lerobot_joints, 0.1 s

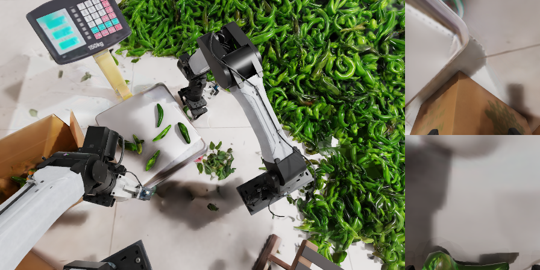R joints 5 150 91 -33 -15 91, 413 -170 26, -5 26 -96, -100 -6 4, 84. L joints -31 84 41 -46 -10 100, 201 164 211, 11 14 -98, -75 66 2, 52. Camera -1 -19 830, 34 -17 -93, -46 -89 -1
{"right_j1.pos": 4.9, "right_j2.pos": 150.4, "right_j3.pos": 91.1, "right_j4.pos": -32.6, "right_j5.pos": -15.2, "right_j6.pos": 91.0, "right_grip.pos": 89, "left_j1.pos": -31.0, "left_j2.pos": 84.1, "left_j3.pos": 40.9, "left_j4.pos": -45.6, "left_j5.pos": -10.0, "left_j6.pos": 100.0, "left_grip.pos": 55}

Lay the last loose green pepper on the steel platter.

{"right_j1.pos": 5.9, "right_j2.pos": 151.8, "right_j3.pos": 91.4, "right_j4.pos": -29.9, "right_j5.pos": -15.1, "right_j6.pos": 91.9, "right_grip.pos": 83, "left_j1.pos": -31.0, "left_j2.pos": 84.1, "left_j3.pos": 40.9, "left_j4.pos": -45.6, "left_j5.pos": -10.0, "left_j6.pos": 100.0, "left_grip.pos": 56}
